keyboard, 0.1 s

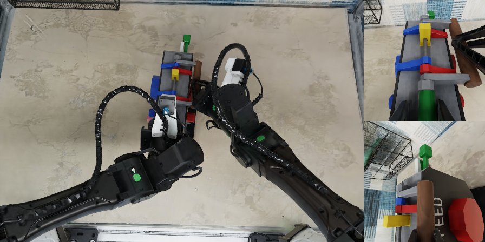R 45 779 338, -46 47 76, 66 75 -7, 18. L -25 779 256, 9 50 86, 99 2 -11, 29. Camera 1002, 1 95 30, 100 -1 0

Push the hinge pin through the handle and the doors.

R> x18 L> r2 s4
